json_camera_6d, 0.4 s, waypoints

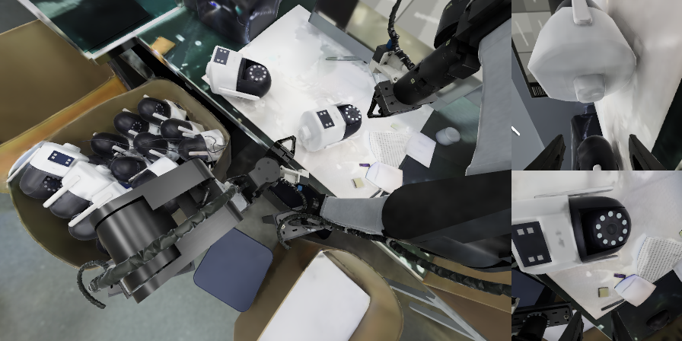R 294 -140 431, 0 15 99, 97 -25 4, 26. L 98 -78 543, 58 -67 46, -27 38 89, 60. Camera 558, 12 -27 -96
{"right": {"position": [0.294, -0.140, 0.431], "rotation": [-0.254, -0.957, 0.140, 0.967, -0.251, 0.038], "gripper": 0.026}, "left": {"position": [0.098, -0.078, 0.543], "rotation": [0.769, 0.638, -0.040, -0.265, 0.376, 0.888], "gripper": 0.060}}

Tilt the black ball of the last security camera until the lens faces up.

{"done": true}
